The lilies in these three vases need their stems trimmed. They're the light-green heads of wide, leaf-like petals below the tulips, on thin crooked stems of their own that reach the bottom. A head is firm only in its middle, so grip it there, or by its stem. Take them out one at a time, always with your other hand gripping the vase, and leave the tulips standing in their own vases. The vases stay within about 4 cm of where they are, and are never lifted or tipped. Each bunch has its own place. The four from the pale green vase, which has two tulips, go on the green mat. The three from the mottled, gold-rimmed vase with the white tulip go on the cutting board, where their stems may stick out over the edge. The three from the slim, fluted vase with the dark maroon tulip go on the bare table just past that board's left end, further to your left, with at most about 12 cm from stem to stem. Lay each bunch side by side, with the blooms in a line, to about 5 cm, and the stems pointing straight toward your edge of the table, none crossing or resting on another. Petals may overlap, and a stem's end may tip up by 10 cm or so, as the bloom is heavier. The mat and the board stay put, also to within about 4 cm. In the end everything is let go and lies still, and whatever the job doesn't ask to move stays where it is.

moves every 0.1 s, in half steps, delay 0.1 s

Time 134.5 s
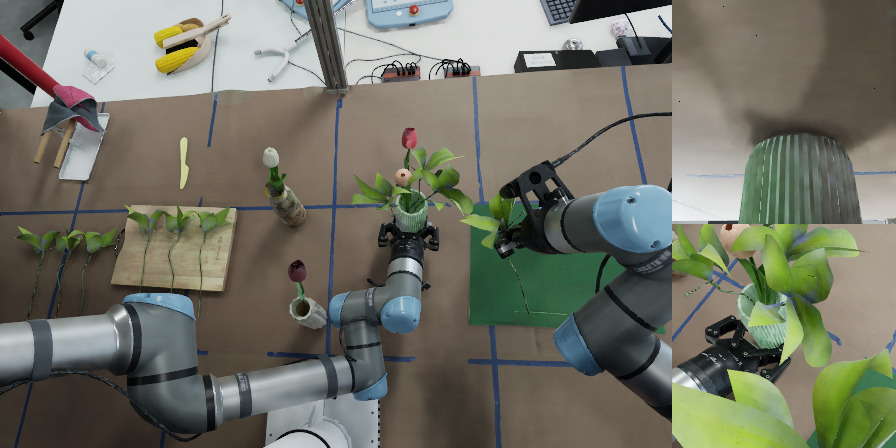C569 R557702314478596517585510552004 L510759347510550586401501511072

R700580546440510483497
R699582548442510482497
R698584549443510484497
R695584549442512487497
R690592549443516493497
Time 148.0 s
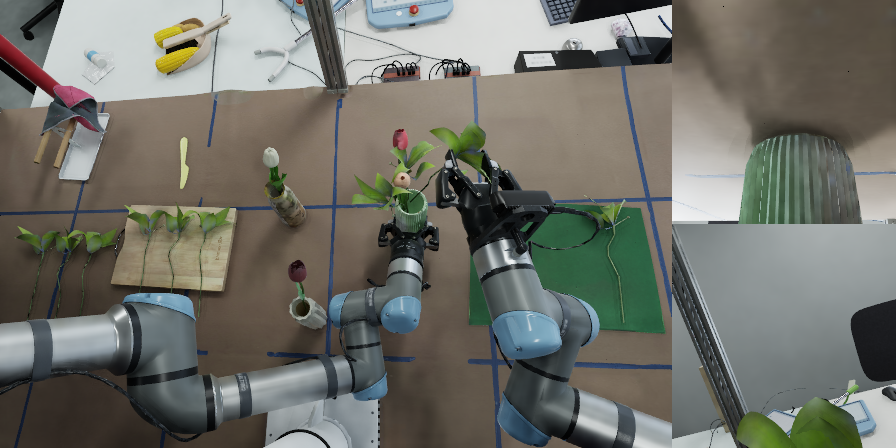C569 R531663340485518597595531509056 L510759347510550586401501511072

R504452500
R503474501
R501486502
R501492502
R500496500
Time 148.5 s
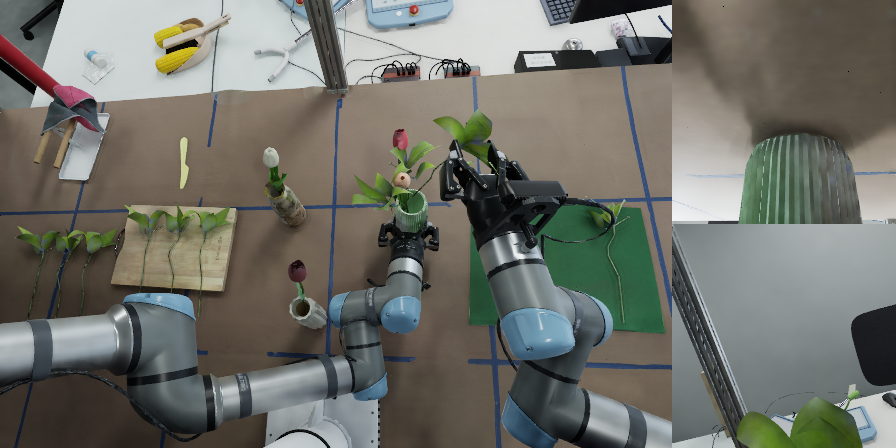C569 R532657339485518597595531509056 L510759347510550586401501511072

hold
hold
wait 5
R508496498496500497490
R515490494493500495490
R537498484481500490490
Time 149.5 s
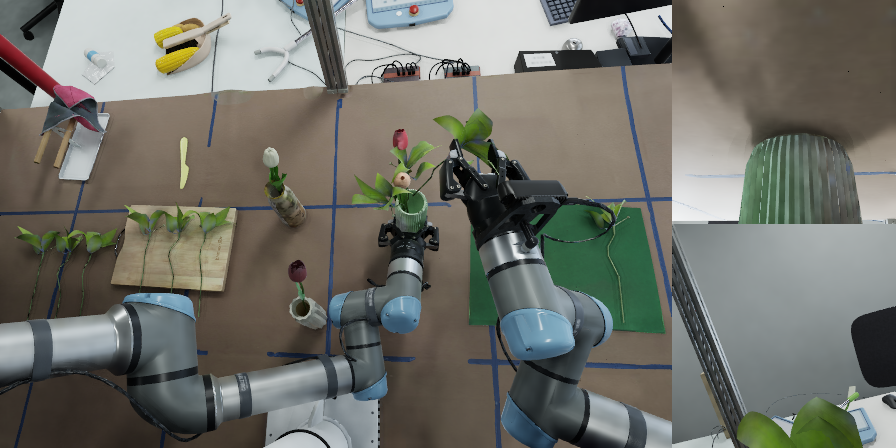C569 R532657339485518597595530509056 L510759347510550586401501511072

R558508477472500486490
R584532466457500481490
R606554456444500474490
R625582457432502469490
R637606457423502465490
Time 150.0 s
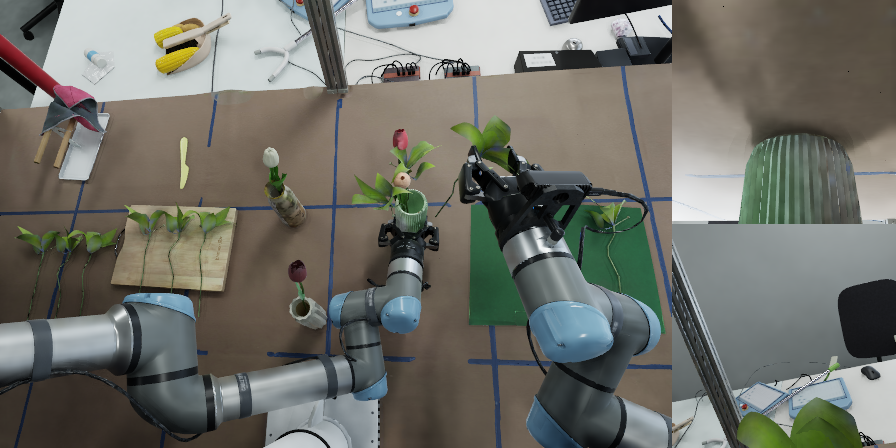C569 R543661335487538591598522504056 L510759347510550586401501511072

R639622470417504466490
R638634480412506467490
R632642499411508468490
R627648513412510469490
R624652524413510471490
